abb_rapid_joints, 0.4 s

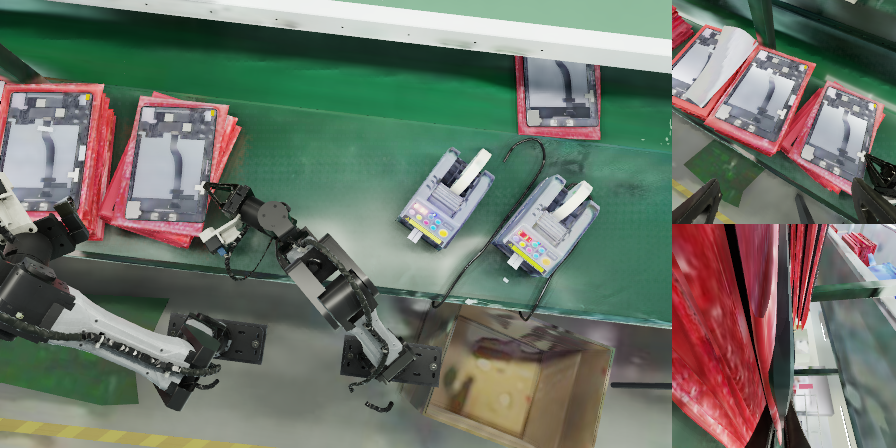R joints 48 122 47 72 -20 -87, 304 228 101, 38 92 -6, 9 3 100, 8. L joints 67 77 112 -86 26 28, 172 406 384, 62 35 -71, 50 -87 0, 93. Camera 74 -61 1219, 17 2 -99, 12 -99 0
T_ROB_R: MoveAbsJ [47.5,122.2,47.2,71.6,-20.2,-87.0], vmax, fine, tool0;
T_ROB_R: g_MoveTo 8.2;
T_ROB_L: MoveAbsJ [67.2,76.9,111.9,-86.5,25.8,28.0], vmax, fine, tool0;
T_ROB_L: g_MoveTo 93.2;

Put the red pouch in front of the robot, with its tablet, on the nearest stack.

T_ROB_R: MoveAbsJ [48.5,126.4,49.1,73.0,-20.2,-87.3], vmax, fine, tool0;
T_ROB_R: g_MoveTo 0.0;
